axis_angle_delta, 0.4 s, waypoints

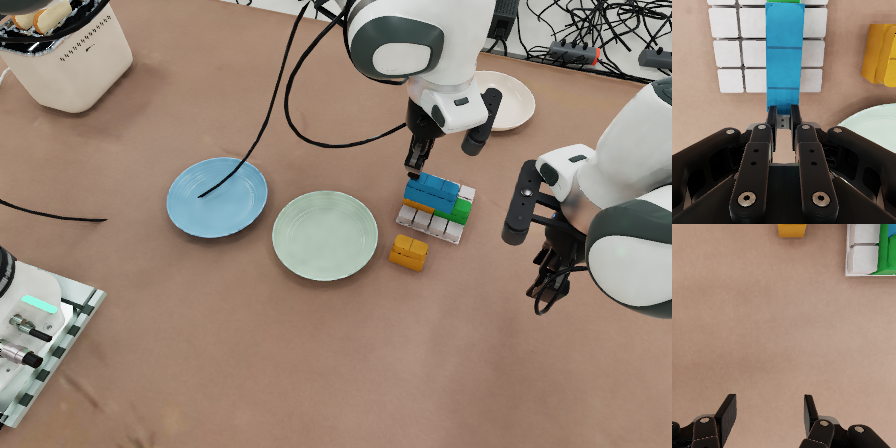R 275 -276 125, 0 0 -100, 99 -12 0, 58. L 436 -52 115, 0 1 -100, -100 10 0, 15. Camera -98 -70 719, 52 17 -84, 31 -95 0

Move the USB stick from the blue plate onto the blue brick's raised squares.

right position: 0.0 0.0 0.0; gripper: 5.8
left position: 0.3 -0.6 -1.4; rotation: -0.86 -0.10 0.50 0.9; gripper: 0.0
